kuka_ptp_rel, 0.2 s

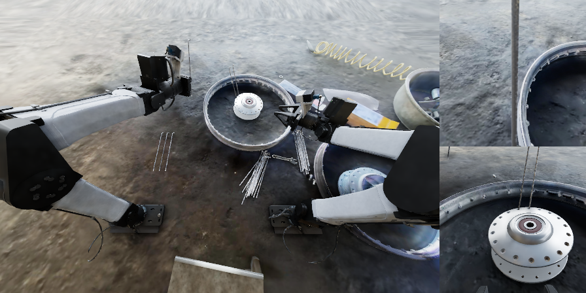R joints -16 98 45 21 -64 -28, 408 -266 143, 61 76 -23, 78 -63 -2, 39. L joints -19 105 74 6 4 -3, 517 121 202, 84 -35 -41, -36 -93 7, 2. Camera 50 -9 562, 41 0 -91, 1 -100 0

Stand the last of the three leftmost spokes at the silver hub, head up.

R: GRIP(40.3)
L: PTP_REL {A1 -5.13, A2 3.10, A3 -0.37, A4 8.20, A5 0.07, A6 -4.24}
L: GRIP(0.0)
